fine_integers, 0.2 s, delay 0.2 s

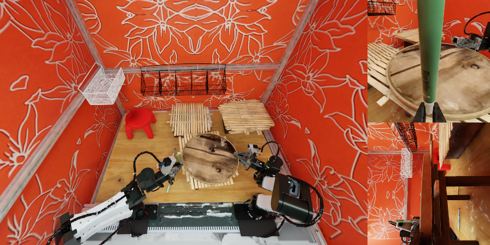R 247 -228 167, 55 84 0, 0 0 -100, 9. L 170 76 212, 59 -80 -12, -80 -60 3, 9. Camera -159 35 909, 66 2 -75, 0 -100 -3
24707,-22825,16702,-15231,4518,-4534,930,16999,7588,21175,17796,-8560,15567,914

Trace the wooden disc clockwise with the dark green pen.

24707,-22825,16702,-15232,4517,-4535,0,18437,7927,18640,18353,-8087,15767,0
